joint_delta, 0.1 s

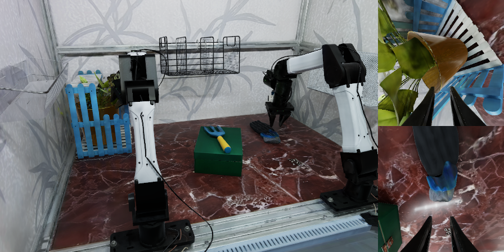R joints 4 117 96 -64 1 18, 411 -282 95, 10 -2 -99, -25 -97 0, 31. L joints -3 126 121 -53 -34 53, 542 372 203, 47 54 -69, -53 -45 -72, 31. Camera -469 337 530, 88 -23 -40, -26 -97 0

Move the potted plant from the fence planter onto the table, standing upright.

R500500500500500500499 L503509512490506500499
